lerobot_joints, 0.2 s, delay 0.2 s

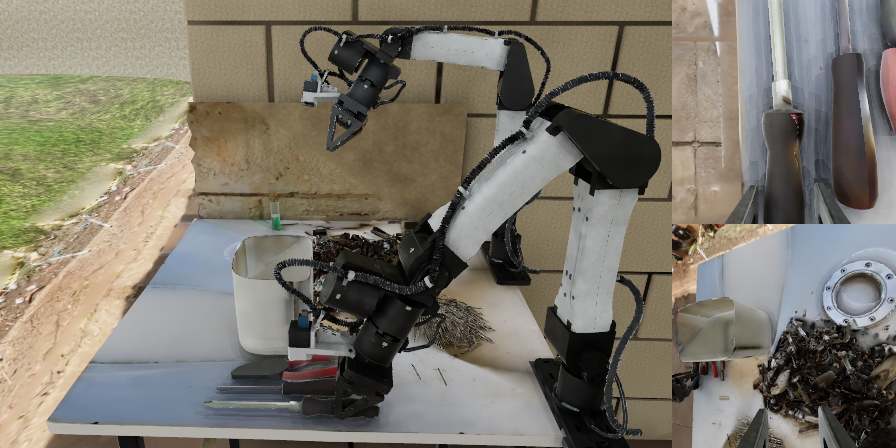R joints -9 90 96 -66 -27 5, 377 -212 270, 51 38 -77, 1 -90 -43, 31. L joints 7 91 45 -19 3 7, 337 263 24, 43 0 -91, -1 -100 0, 36. Camera 316 879 546, 4 -92 -38, -100 -5 0
{"right_j1.pos": -9.1, "right_j2.pos": 89.7, "right_j3.pos": 95.9, "right_j4.pos": -65.9, "right_j5.pos": -26.8, "right_j6.pos": 4.9, "right_grip.pos": 33, "left_j1.pos": 6.9, "left_j2.pos": 90.7, "left_j3.pos": 44.7, "left_j4.pos": -19.0, "left_j5.pos": 3.0, "left_j6.pos": 7.2, "left_grip.pos": 38}

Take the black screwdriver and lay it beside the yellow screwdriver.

{"right_j1.pos": -9.1, "right_j2.pos": 89.7, "right_j3.pos": 95.9, "right_j4.pos": -65.9, "right_j5.pos": -26.8, "right_j6.pos": 4.9, "right_grip.pos": 34, "left_j1.pos": 6.6, "left_j2.pos": 84.8, "left_j3.pos": 50.1, "left_j4.pos": -32.3, "left_j5.pos": 3.0, "left_j6.pos": 7.3, "left_grip.pos": 38}
